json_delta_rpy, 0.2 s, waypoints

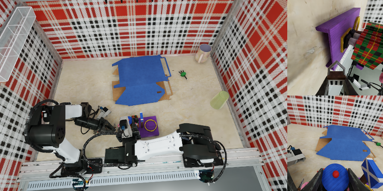R 172 60 171, 98 3 -17, 5 -99 14, 41. L 168 155 56, -20 -86 -47, -1 -48 88, 25. Camera -111 3 874, 51 -3 -86, -6 -100 0

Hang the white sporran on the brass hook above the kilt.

{"right": {"position": {"x": -4.0, "y": 3.0, "z": -4.9}, "rotation": {"roll": -0.5, "pitch": 2.5, "yaw": 0.6}, "grip": 0.28}, "left": {"position": {"x": -0.2, "y": 0.0, "z": 0.0}, "grip": 0.13}}
